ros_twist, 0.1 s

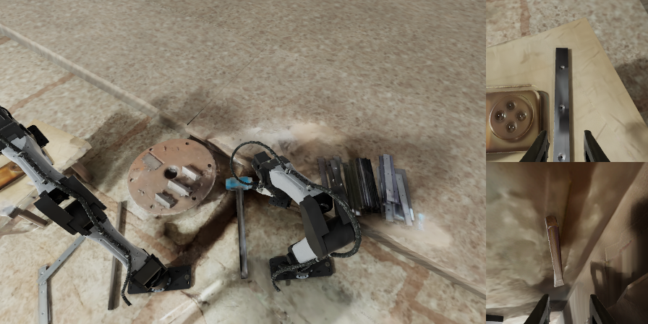R 217 -223 67, 8 -41 -91, 86 -43 26, 35. L 398 605 262, 54 44 -72, 63 -78 0, 32. Camera -182 -45 940, 55 -3 -84, -8 -100 -2

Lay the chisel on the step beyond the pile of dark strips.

right_twist: {linear: {x: 0.013, y: 0.012, z: -0.086}, angular: {x: 0.02, y: -0.04, z: -0.01}}
right_gripper: {position: 0.036}
left_twist: {linear: {x: 0.000, y: 0.000, z: 0.000}, angular: {x: 0.00, y: 0.00, z: 0.00}}
left_gripper: {position: 0.032}
